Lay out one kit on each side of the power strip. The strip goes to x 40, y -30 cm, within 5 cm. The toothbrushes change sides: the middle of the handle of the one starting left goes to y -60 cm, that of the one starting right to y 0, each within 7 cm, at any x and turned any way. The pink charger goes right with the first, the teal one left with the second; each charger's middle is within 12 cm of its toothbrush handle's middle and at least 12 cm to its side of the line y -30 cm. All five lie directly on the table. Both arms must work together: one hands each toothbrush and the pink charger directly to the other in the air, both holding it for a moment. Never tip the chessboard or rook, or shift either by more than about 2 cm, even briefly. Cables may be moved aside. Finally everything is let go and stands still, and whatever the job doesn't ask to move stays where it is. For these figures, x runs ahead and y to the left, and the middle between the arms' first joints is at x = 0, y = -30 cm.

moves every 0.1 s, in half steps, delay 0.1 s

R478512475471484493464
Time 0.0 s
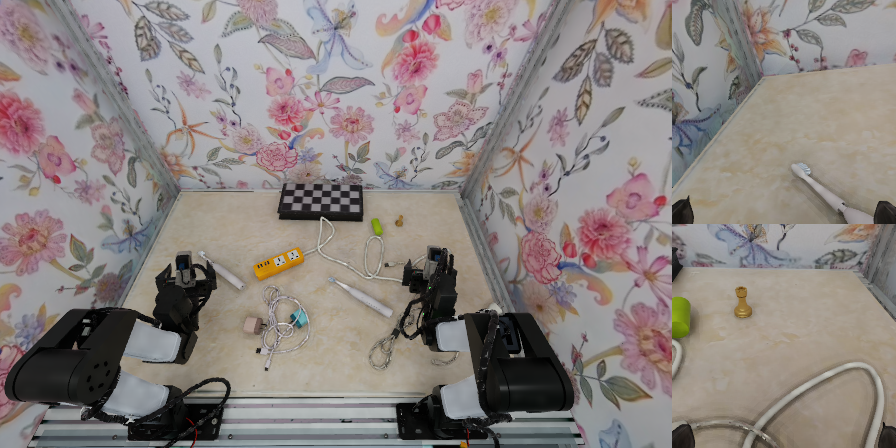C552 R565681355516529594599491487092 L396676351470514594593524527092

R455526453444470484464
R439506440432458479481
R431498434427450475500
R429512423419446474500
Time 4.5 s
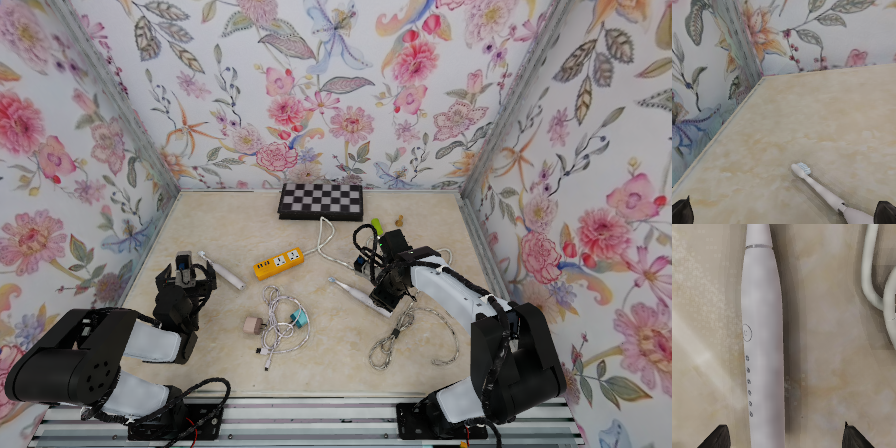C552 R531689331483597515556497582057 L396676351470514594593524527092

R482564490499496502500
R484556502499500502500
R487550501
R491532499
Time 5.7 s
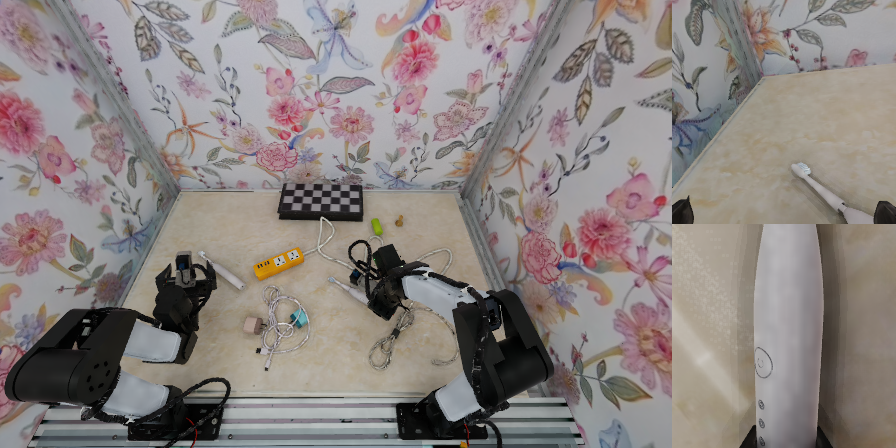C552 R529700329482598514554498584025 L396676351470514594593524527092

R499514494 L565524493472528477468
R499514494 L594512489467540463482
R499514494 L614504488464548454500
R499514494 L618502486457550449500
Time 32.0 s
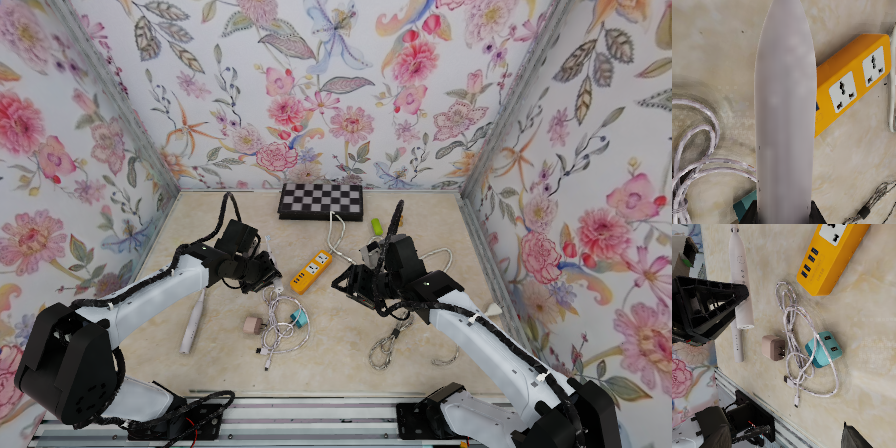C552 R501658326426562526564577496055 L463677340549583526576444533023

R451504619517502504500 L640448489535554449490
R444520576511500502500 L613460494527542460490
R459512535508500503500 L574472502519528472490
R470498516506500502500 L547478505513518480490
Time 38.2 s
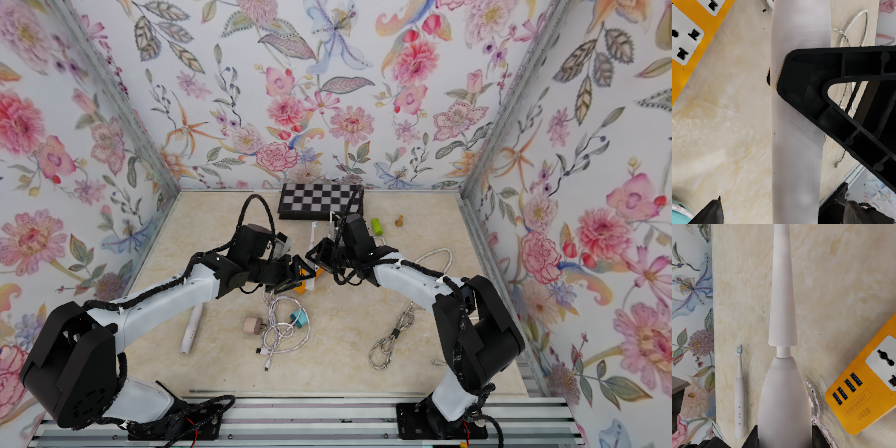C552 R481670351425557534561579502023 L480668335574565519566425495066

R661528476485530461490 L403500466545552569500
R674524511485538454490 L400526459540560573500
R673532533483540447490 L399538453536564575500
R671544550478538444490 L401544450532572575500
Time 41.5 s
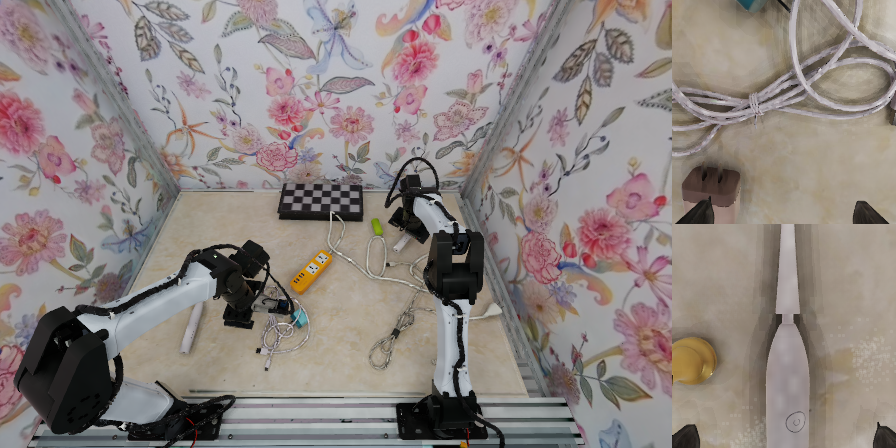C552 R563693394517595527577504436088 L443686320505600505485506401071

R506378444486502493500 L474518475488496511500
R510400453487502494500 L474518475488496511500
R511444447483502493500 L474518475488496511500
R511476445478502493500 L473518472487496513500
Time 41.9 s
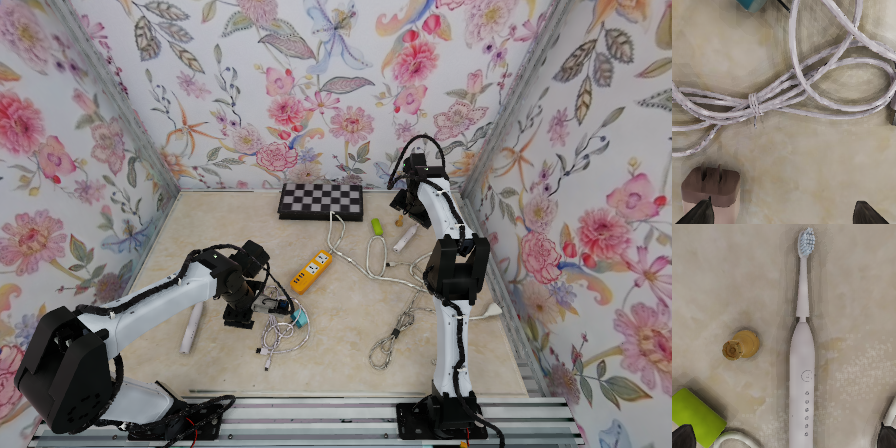C552 R562674395517593532577508437091 L443686320505600505485506401071

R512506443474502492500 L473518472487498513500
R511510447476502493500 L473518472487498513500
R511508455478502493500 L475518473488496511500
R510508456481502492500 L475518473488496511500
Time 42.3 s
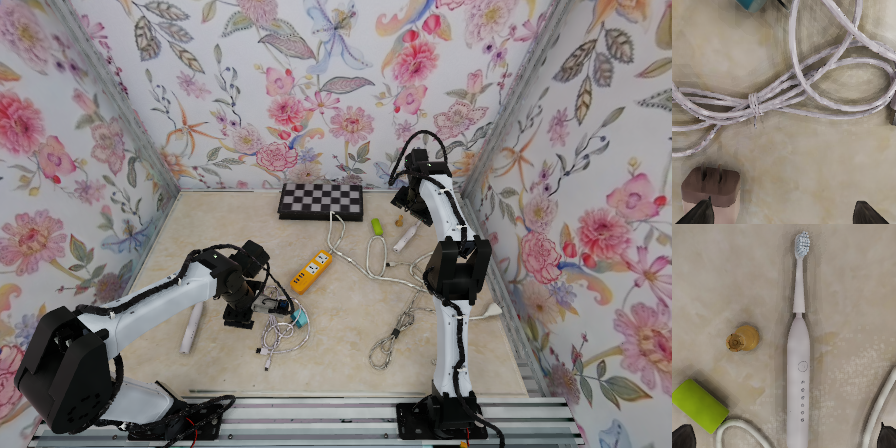C552 R562671394517594531577507437091 L443686320505600505485506401071

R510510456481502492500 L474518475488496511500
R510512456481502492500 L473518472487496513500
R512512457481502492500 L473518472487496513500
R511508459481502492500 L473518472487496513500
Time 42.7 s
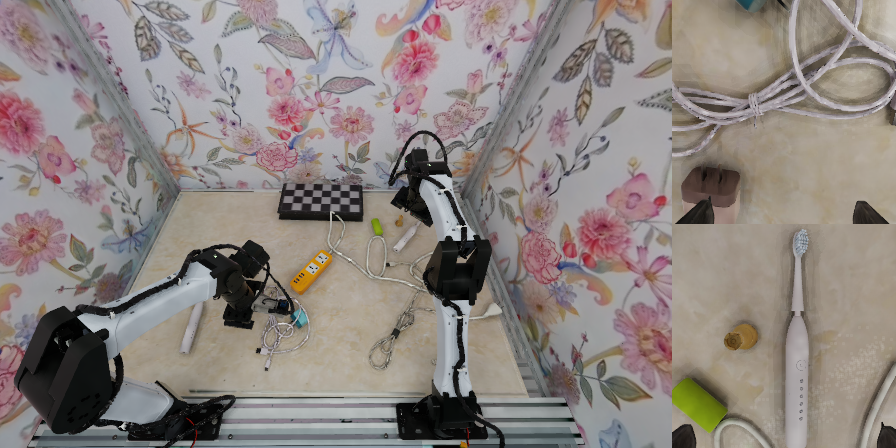C552 R562672393517594530577506437091 L443686320505600505485506401071

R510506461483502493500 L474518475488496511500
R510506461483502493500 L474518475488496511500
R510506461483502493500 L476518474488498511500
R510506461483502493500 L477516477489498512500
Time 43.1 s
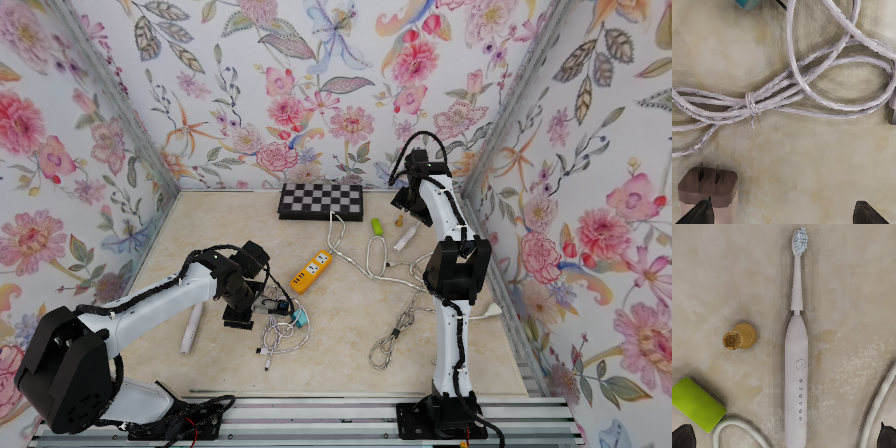C552 R562672393517594530577506437091 L443686319504600505485505401071

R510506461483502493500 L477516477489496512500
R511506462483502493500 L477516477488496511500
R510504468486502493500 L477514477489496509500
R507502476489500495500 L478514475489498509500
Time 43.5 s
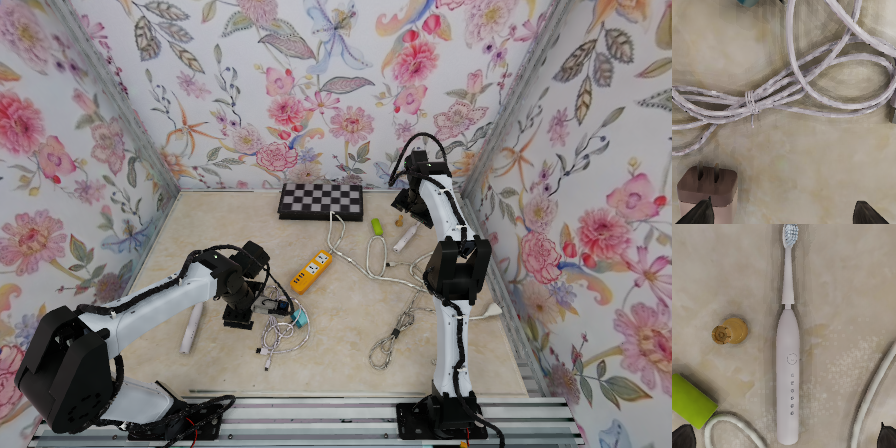C552 R562672391518595526577503436091 L443686319504600505485505401071

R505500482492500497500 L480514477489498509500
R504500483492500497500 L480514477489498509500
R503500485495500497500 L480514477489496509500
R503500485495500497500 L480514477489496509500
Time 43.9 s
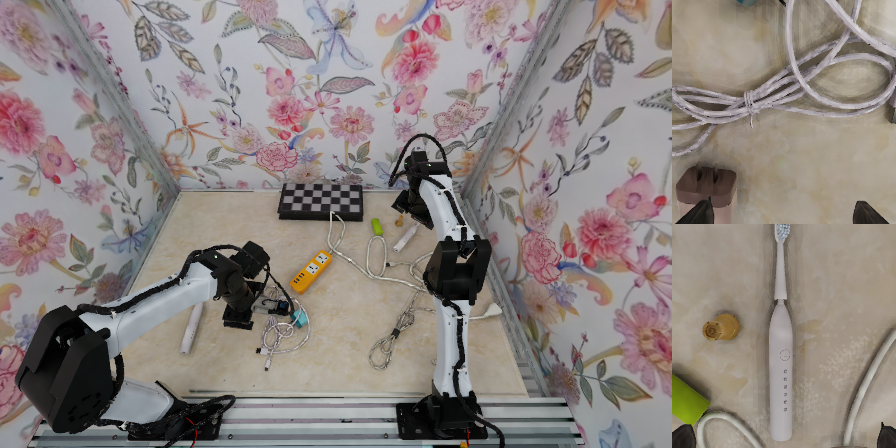C552 R563673390519595525577501436091 L443687319503600505485505401071

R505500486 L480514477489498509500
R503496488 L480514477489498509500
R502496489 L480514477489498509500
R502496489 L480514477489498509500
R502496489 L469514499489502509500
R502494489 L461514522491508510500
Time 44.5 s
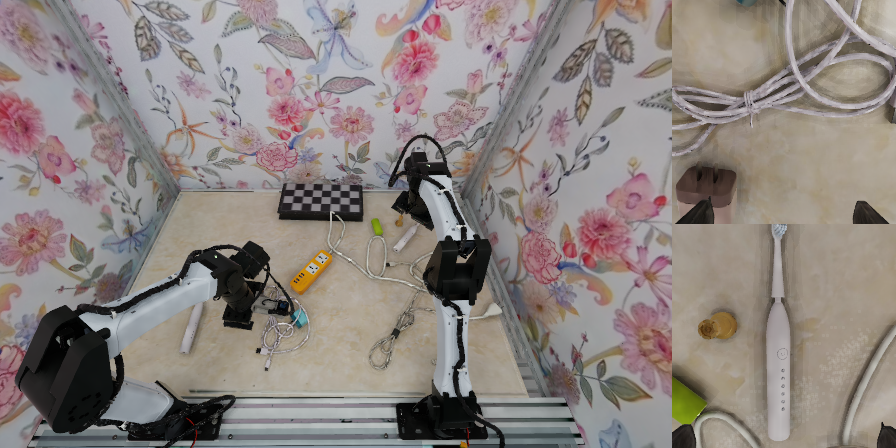C552 R563673390519595524577501436091 L443687319503600504485505401071

R502494489 L453514545492512509500
R502496489 L455508559493516507500
R502496489 L459506564496518507500
R502496489 L462506564496518507500
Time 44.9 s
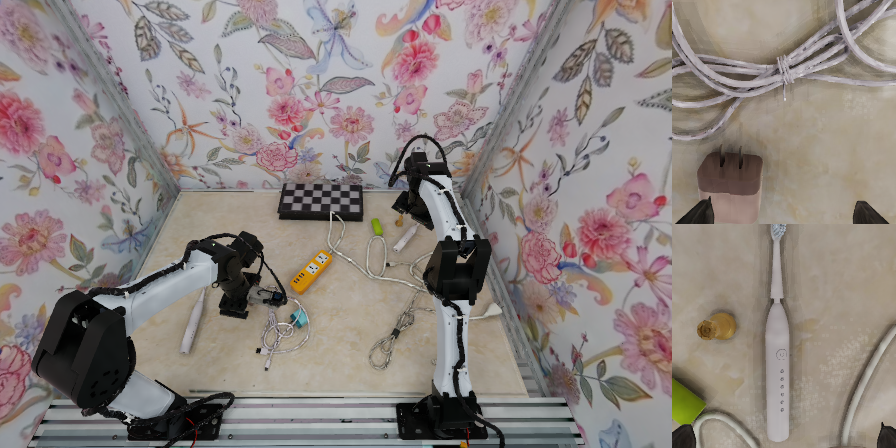C552 R563673390520595524577500436091 L438688328502600503482503402071

R502494489 L466528550497518505500
R501494491 L470550540498516503500
R501494491 L479564517497512505500
R501494491 L486570503495508504500
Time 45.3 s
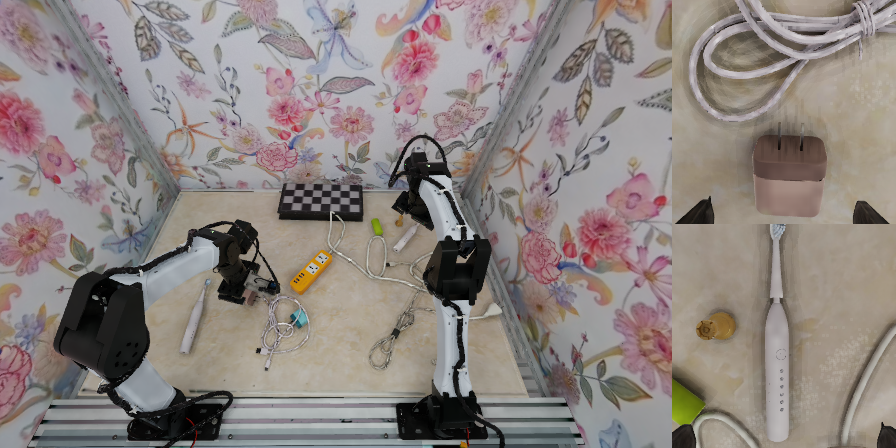C552 R563673390520595524577500436091 L434692338502600504474505403071

R501494491 L486568485492504504500
R501494491 L485562480491500506500
R501494491 L485544483491500506500
R501494491 L487528484492498504500
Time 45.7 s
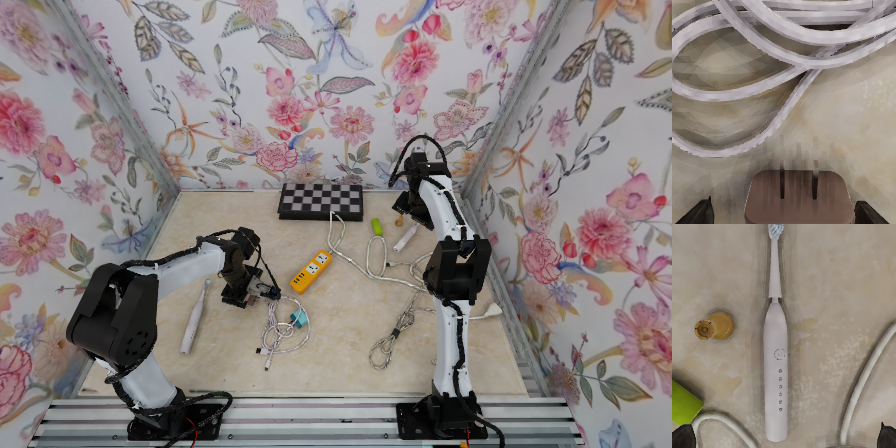C552 R563673389520595523577499436091 L434700338502600504471504404071

R499494494 L485522483492498504460
R498494496 L485522480491498506460
R498494496 L487520484492498504460
R499494497 L487520487492498504460
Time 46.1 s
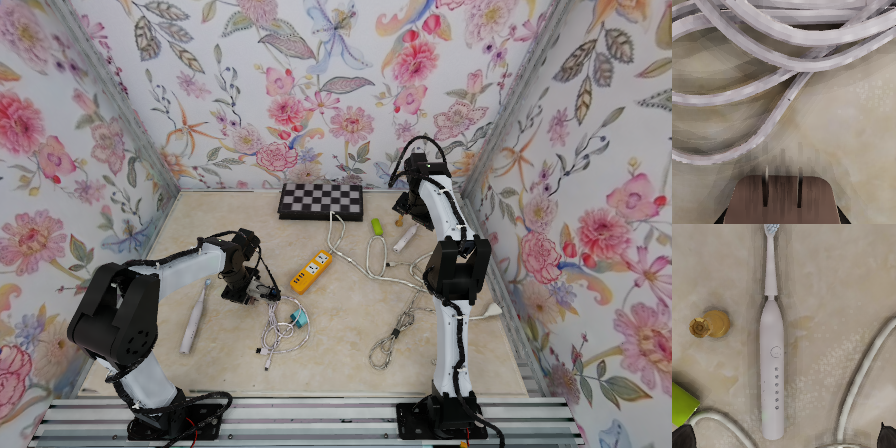C552 R563674389520595522577499436091 L434701338501600503471503404042

R499494497 L487520487492498504460
R499494497 L487520487492498504460
R499494497 L487520487492498504490
R499494497 L487520487492498504490
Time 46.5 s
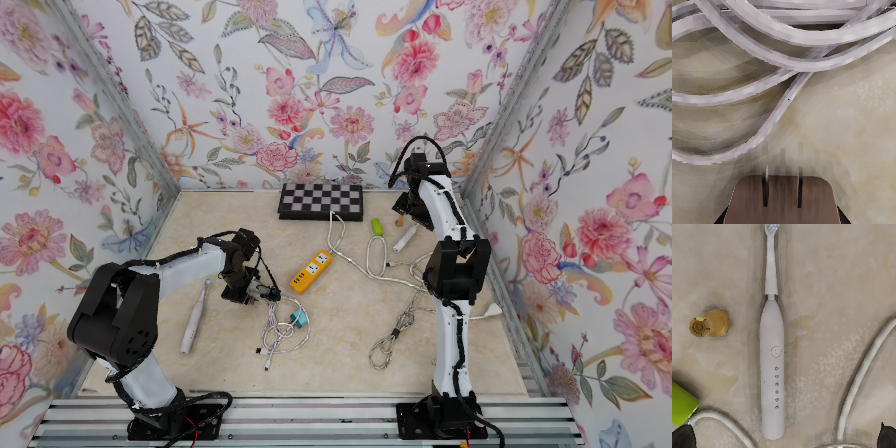C552 R563674389520595522577498436091 L434701338501600503471503404042

R469484499519500518500 L486492478489498505490
R440476500537502535500 L486464471487498505490
R415466483549500552500 L497434479497484486490
R400448491561500563500 L509408487509470470490
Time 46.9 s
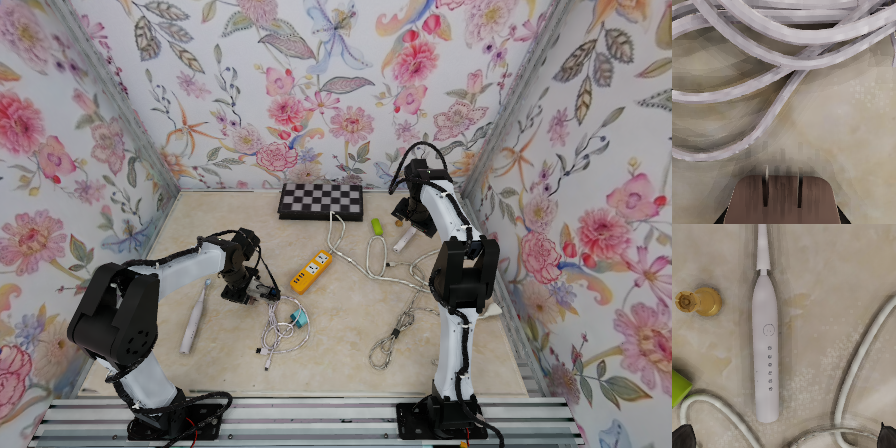C552 R560675383515596524576504435091 L434699337501600502471502404042

R398448487564498570500 L522396496521460451490
R398452487560494572500 L534402499525454442490
R397456484554490573500 L549426495519456436490
R394454482552484574500 L563438496515460431490
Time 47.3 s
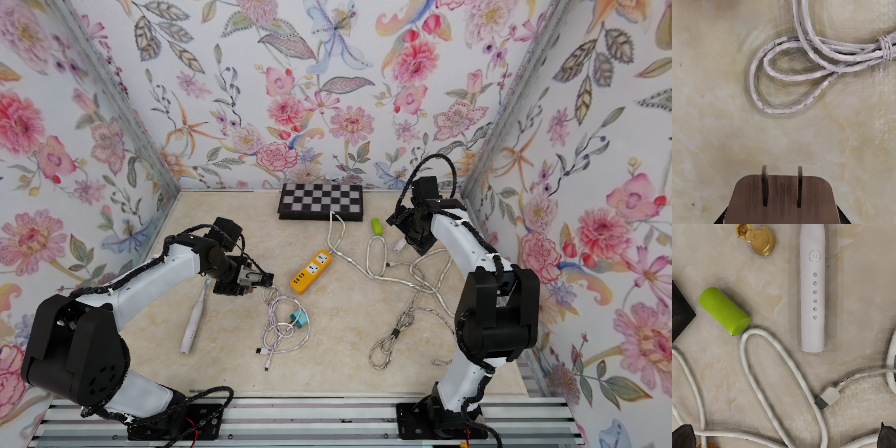C552 R549670371489588546569540440091 L437683339521596518489521403042

R393450476551478575500 L578446499513466427490
R394444472549474574500 L587446503514470422490
R394438467546468575500 L595446506513476420490
R395434463544464573500 L598444508511482416490
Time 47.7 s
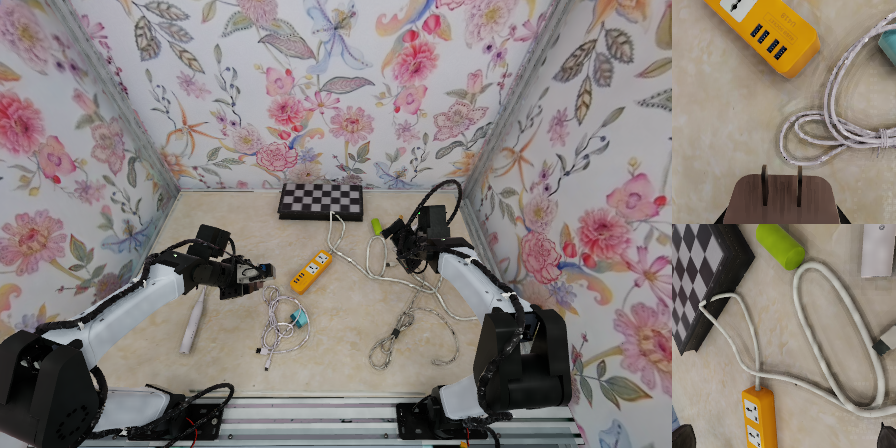C552 R535668360457568559552572455091 L447677338548581533517529406042

R397434457544458571500 L600442509509490415490
R398432448541454568500 L598436508509494415490
R401432443540448566500 L596432507508502414490
R403432437540442563500 L596426504508508414490
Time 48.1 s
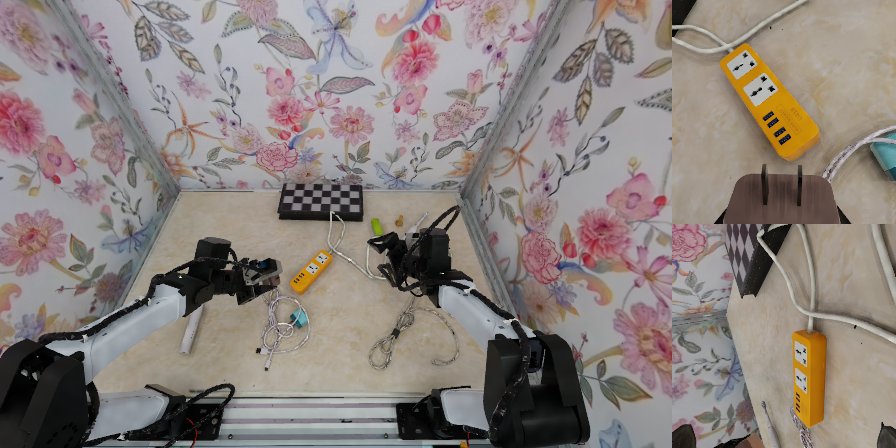C552 R524666352433546559535589470091 L459674338569561538530523408042

R405432433538438557500 L594424503507516415490
R406434429537434552500 L590430498504524418490
R404446435535430545500 L588434494501532423490
R406456436531430540500 L583430491500538428490
